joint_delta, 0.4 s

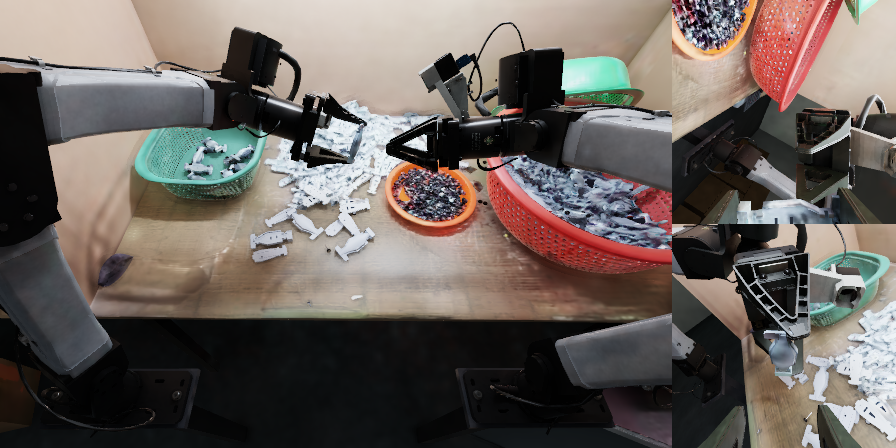R joints 10 81 53 -11 -65 -6, 306 -104 230, 17 95 -26, 83 -28 -48, 47. L joints -28 107 80 -11 63 -80, 333 -40 218, -12 -95 -28, 39 -30 87, 62. Camera -84 -11 549, 60 0 -80, 0 -100 0

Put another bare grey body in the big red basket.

R501500500500501500499 L500500495502514506493
